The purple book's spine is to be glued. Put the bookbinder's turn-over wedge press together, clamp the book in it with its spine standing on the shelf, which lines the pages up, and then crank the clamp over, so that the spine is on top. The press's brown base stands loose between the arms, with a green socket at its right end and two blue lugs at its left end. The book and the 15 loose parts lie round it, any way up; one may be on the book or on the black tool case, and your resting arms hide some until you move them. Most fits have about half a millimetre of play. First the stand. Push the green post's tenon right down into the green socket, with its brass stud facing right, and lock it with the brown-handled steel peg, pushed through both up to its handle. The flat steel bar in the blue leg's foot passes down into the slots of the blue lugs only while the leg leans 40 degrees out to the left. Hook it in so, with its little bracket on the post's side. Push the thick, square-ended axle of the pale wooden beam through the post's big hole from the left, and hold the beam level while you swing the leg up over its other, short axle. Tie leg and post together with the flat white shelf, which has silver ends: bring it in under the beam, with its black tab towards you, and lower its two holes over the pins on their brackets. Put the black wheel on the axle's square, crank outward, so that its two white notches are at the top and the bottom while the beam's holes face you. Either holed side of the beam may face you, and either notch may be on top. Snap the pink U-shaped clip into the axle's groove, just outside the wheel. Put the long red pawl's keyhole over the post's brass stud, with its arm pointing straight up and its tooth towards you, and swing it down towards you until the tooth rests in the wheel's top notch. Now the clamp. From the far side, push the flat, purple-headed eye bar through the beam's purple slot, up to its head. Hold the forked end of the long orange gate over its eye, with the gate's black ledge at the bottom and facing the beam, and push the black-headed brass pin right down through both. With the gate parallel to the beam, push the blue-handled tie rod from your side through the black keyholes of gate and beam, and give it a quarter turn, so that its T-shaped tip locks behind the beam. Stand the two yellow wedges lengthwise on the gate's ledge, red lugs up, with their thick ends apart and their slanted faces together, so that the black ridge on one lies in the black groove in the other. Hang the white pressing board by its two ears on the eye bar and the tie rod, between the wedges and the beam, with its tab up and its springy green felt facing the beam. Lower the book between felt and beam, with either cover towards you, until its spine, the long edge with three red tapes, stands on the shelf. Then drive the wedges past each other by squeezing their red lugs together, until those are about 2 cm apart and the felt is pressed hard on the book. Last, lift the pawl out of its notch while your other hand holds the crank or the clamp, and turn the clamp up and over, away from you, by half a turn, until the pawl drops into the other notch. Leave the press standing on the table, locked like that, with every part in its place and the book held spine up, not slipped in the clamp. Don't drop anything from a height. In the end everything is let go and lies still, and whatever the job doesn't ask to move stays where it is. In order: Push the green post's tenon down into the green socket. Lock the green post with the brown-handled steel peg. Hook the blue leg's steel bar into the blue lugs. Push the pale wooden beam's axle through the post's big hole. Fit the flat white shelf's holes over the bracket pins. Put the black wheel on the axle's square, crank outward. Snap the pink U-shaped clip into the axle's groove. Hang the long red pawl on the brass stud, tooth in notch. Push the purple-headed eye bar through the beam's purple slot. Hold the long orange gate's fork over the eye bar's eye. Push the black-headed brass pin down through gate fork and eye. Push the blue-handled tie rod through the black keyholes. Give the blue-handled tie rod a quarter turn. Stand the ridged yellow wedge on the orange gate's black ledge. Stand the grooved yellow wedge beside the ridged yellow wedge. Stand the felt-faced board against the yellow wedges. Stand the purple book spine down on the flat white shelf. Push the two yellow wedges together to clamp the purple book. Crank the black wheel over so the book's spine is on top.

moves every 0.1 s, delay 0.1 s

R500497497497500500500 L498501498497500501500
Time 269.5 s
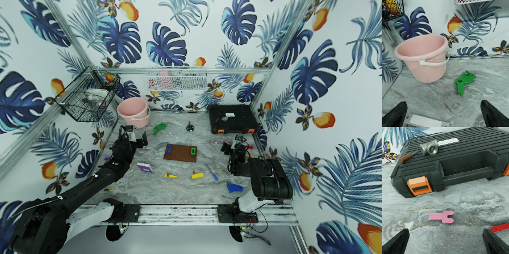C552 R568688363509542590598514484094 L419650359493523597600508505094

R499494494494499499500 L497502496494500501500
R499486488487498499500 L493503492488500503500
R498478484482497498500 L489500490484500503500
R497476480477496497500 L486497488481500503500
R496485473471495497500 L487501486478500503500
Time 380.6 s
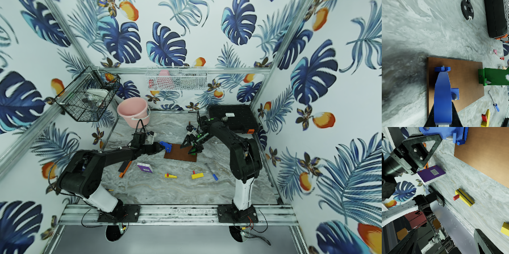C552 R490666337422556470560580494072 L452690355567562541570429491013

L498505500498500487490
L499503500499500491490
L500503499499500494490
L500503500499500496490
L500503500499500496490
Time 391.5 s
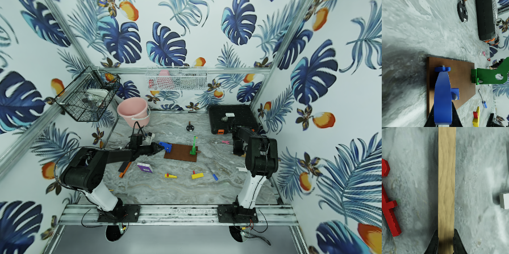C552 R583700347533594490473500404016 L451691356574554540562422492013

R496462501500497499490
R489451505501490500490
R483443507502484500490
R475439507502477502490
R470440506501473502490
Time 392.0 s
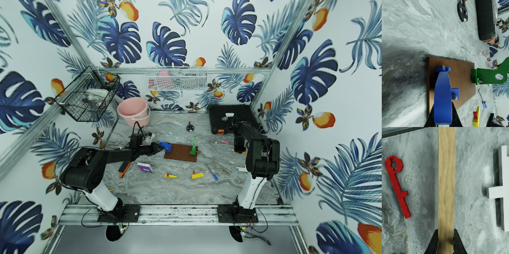C552 R580688349530595492481498402016 L451691356574554540562422492013

R469443505500471503490
R470445503500470503490
R470447503500470503490
R470448502500470503490
R470454501500470502490
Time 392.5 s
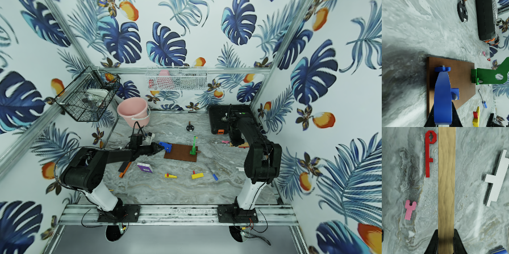C552 R569672352525597500514496401016 L451691356574554540562422492013

R470459500500470502490
R470466499500470502490
R470470500501469503490
R470476500502469503490
R470480500502469502490
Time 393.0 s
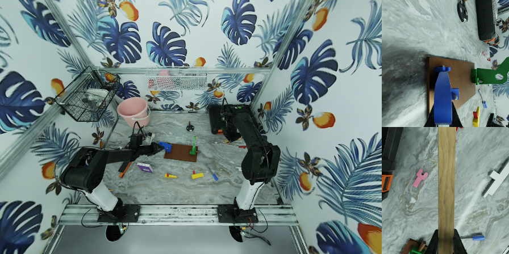C552 R558664353518598503547494412016 L451691356574554540562422492013

R469481501503469502490
R469481503504469503490
R469481504505470503490
R470482505506470503490
R469483505506470503490
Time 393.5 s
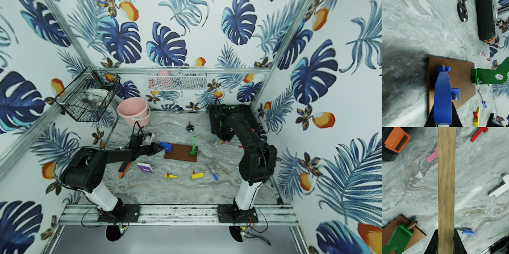C552 R547664352512599504574494433016 L451691356574554540562422492013

R468483506507469504490
R476483507507477503490
R478483508508479503490
R479483509508480502490
R478485509508480502490
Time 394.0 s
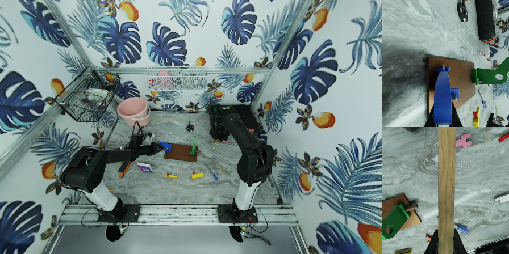C552 R540663352507600505589496455016 L451691356574554540562422492013

R481485509508484502490
R484487509507486502490
R485488509507488502490
R484488509507487502490
R482490508507487502490
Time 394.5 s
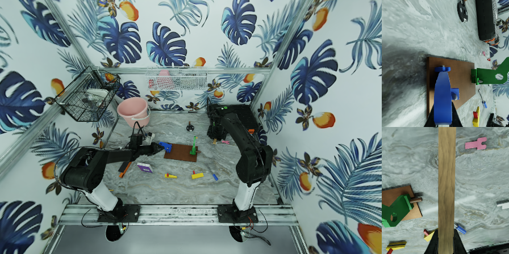C552 R536662352504600507595499469016 L451691356574554540562422492013

R482490508507487502490
R483490509507488502490
R487491509507491502490
R489491510507493501490
R491491510507495501490
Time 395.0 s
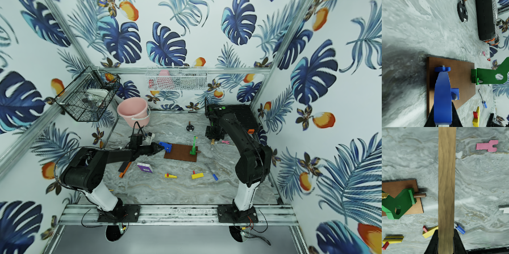C552 R533662352501600507597500478016 L451691356574554540562422492013

R492491509507496501490
R492491509507496501490
R492491509507496501490
R493491508506497501490
R496492506505498500490
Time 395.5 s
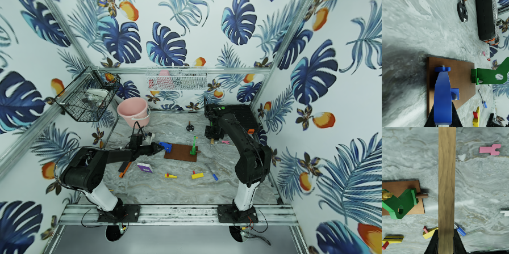C552 R531661353500599510598502481016 L451691356574554540562422492013

R499494504503500500490
R501496501
R502497500
R502498500
R502498499
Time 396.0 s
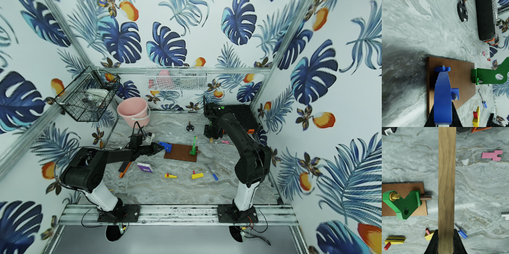C552 R531660355500599512598502481016 L451691356574554540562422492013

R501498499
R501498499
R501498499
R501498499
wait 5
R492500499500492501490
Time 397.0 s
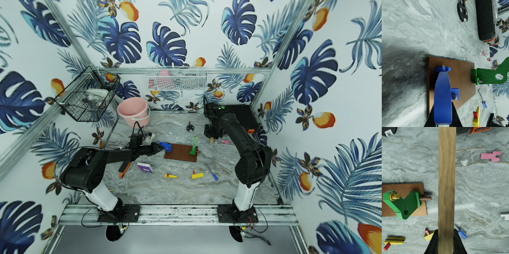C552 R531660355500599513598502481016 L451691356574554540562422492013

R483501500500484501490
R474500501501477502490
R468501501501473503490
R467505501500471503490
R467508502499470503490
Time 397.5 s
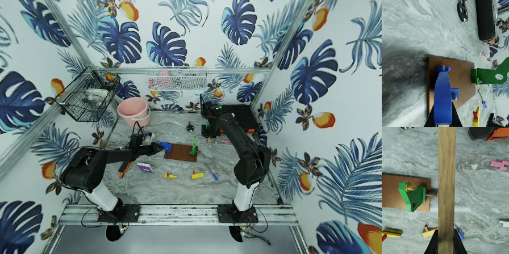C552 R524657354496599516600503503016 L451691356574554540562422492013

R466510504499470503490
R465513504499470503490
R465515503498469503490
R465515503499469503490
R464514504500469504490
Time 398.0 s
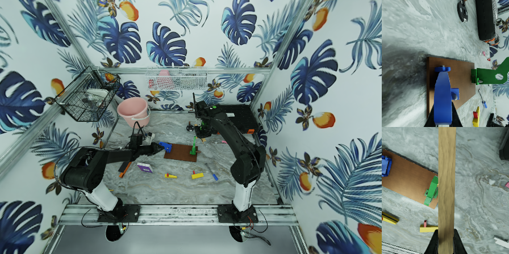C552 R514656355489598516593505537016 L451691356574554540562422492013

R464514503500469504490
R463516504500469504490
R463519505501469504490
R463523504501469504490
R462525503502469504490
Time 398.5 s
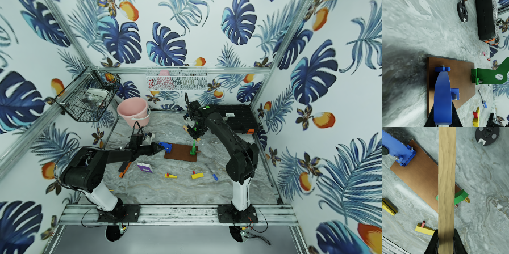C552 R503658356482597514575505566016 L451691356574554540562422492013

R461527504502469505490
R461529505503469506490
R461531505503470506490
R461533505503470506490
R461536503502469505490
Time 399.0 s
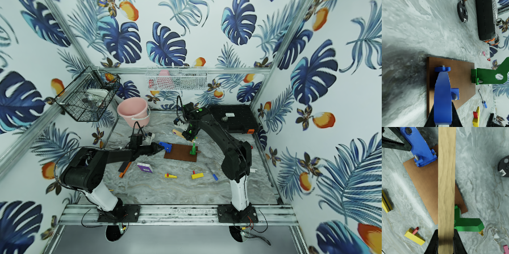C552 R492662357474596513549502587016 L451691356574554540562422492013

R461538502502469505490
R465537501502471505490
R469533501502475506490
R476527501501481505490
R484529499499487504490
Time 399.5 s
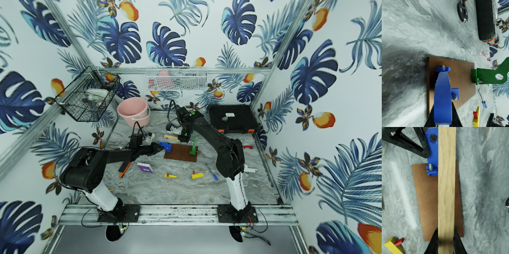C552 R483669359468594510522497598016 L451691356574554540562422492013

R490533497497491502490
R493534495495493502490
R494531496495494502490
R495528497496495503490
R496528497496496503490
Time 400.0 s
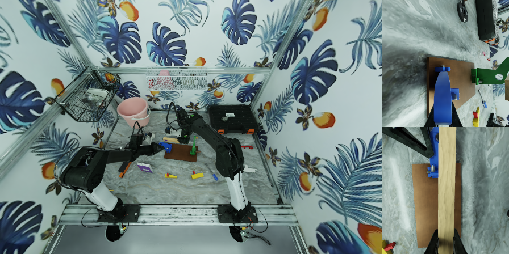C552 R482674359467594509516496599016 L451691356574554540562422492013

R497528496495497502490
R497523497496497503490
R496519499497498503490
R496518498496498503490
R496515497496498503490
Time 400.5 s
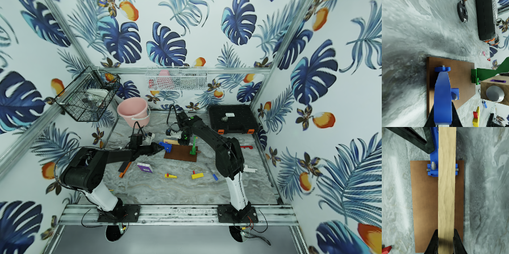C552 R483678358467594508515497599016 L451691356574554540562422492013

R496514497496498503490
R496514497496498503490
R496514497496498503490
R497513497496498502490
R497511497497498501490
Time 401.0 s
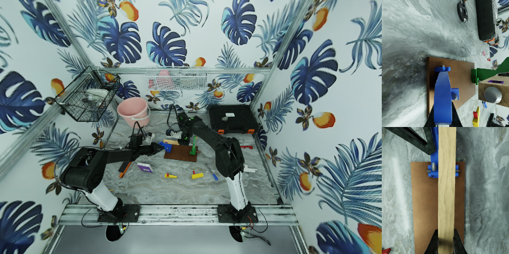C552 R482679358465593507515498599016 L451691356574554540562422492013

R498509498
R500507498
R500504499
hold
hold
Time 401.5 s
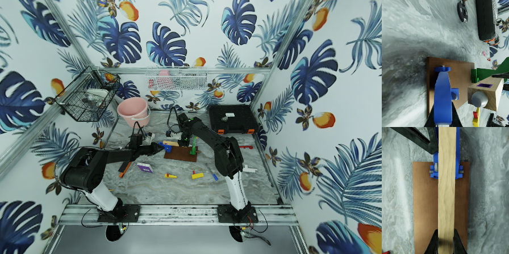C552 R482681358465593504513500599016 L451691356574554540562422492013

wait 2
R502500500
R503500500
R504500500
R506500500
R506499500
R506497500
R505495500
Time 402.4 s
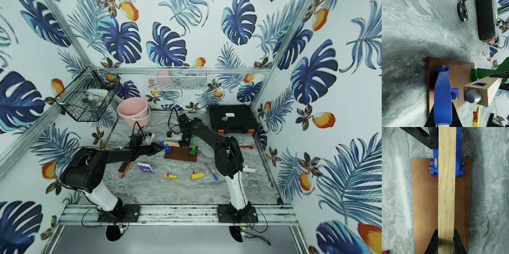C552 R483683357466594503513501599016 L451691356574554540562422492013

R505494500
R506493500
R507491500
R508490500
R509490499
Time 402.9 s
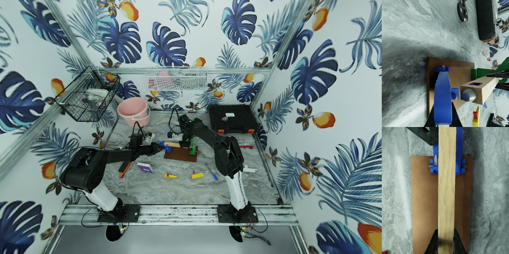C552 R483684357464593503512502599016 L451691356574554540562422492013

R509489499
R509488499
R509486500
R509486500
R509486500
R509487500
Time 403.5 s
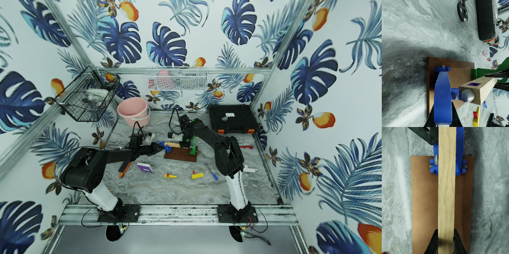C552 R483684357463593503512502599016 L451691356574554540562422492013

R509489500502501498490
R509495499501501497490
R504501499
R499503498
R498502499
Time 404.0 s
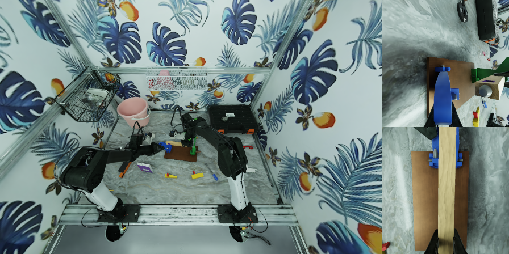C552 R488681357466594504514501599016 L451691356574554540562422492013

R497500500
R496499500
R496500500
R495500500
R494500501
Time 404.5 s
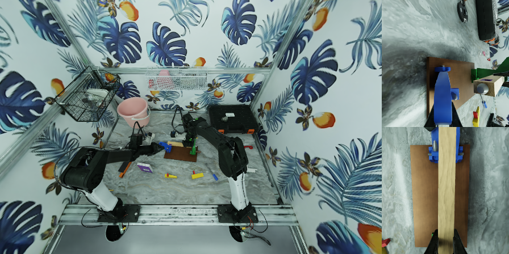C552 R489682357467594504514501599016 L451691356574554540562422492013

R492499501501499503490
R492499501501499503490
R492499501501499503490
R491499501501499503490
R491499501501499503490
R492499501501499503490
R493499501
R495500501
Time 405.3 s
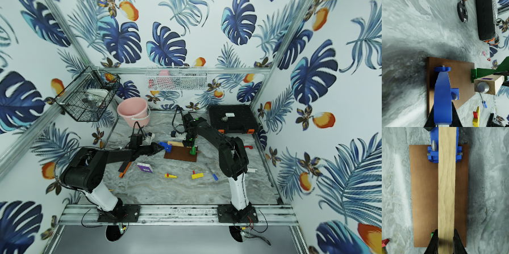C552 R489681357466594505514500599016 L451691356574554540562422492013

R496500500
R497501499
R498501499
R499501499
hold
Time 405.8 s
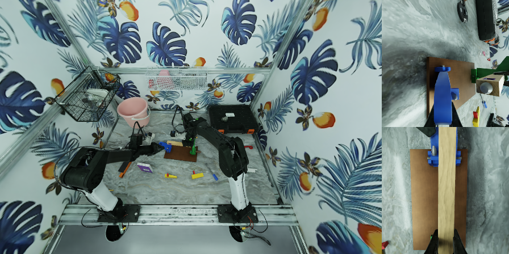C552 R488681357465593505514500599016 L451691356574554540562422492013

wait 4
R503501498
R506501498
R507500498
R508499499
R510500498
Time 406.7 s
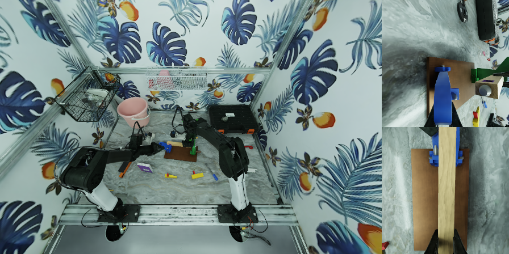C552 R488681357464593505513500599016 L451691356574554540562422492013

R511500498
R512500498
R511500498
R509500498
R508500498
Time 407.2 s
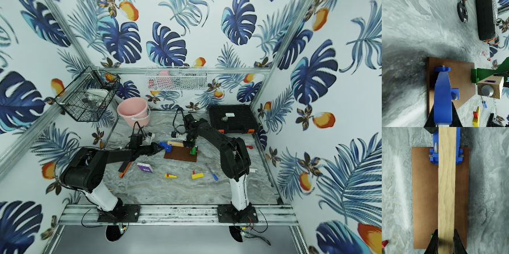C552 R489681357464593506513499599016 L451691356574554540562422492013

R508500498
R508500498
R507500499
R506501499
R504501499
hold
